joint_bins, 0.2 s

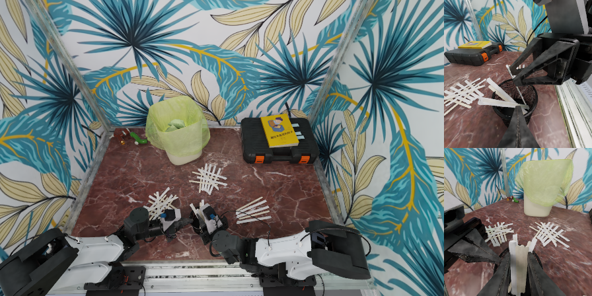R joints 79 75 20 39 42 12, 176 -2 143, 78 57 -24, 59 -81 -2, 25. L joints -40 72 4 54 34 11, 165 45 106, 25 -94 -21, -97 -25 -3, 0. Camera -95 -62 877, 62 -2 -79, -2 -100 1

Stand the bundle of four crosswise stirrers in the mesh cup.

130 135 126 136 131 129 50 128 127 128 127 127 128 0
